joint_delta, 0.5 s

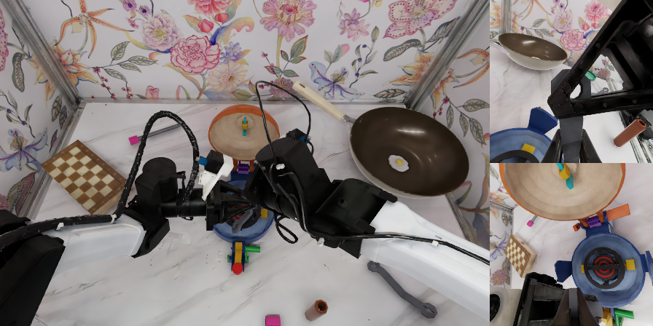R joints 47 84 69 -28 10 61, 309 -19 206, 62 40 -67, -11 -81 -58, 6. L joints -28 99 40 48 56 -12, 291 -8 164, 10 -99 -11, -93 -13 35, 17. Camera 8 8 696, 58 -1 -81, 0 -100 1

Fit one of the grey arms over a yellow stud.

R500501505497496499494 L502501498502502501519
